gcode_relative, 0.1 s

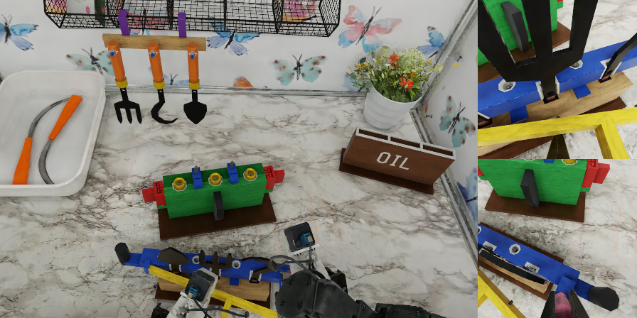R 188 -125 129, 67 22 -71, 31 -95 -1, 14. L 166 11 64, 74 -40 -54, -49 -87 -2, 0. Camera 1 -4 698, 59 -7 -80, -3 -100 6

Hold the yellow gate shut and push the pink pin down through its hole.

T1 G91 G1 X0.0 Y0.0 Z0.0 A0.0 B0.0 C0.0 S0.0
T2 G91 G1 X0.1 Y-0.2 Z0.4 A-0.3 B-0.2 C-0.1 S0.0
